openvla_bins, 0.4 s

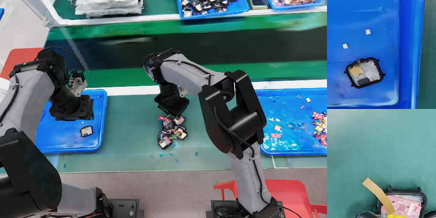R 39 21 739, 15 57 81, 75 46 -46, 31. L -261 25 664, 4 41 91, 100 -2 -4, 57. Camera 702, -5 -46 -89

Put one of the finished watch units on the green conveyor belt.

130 125 59 161 74 85 70 128 128 128 128 128 128 159
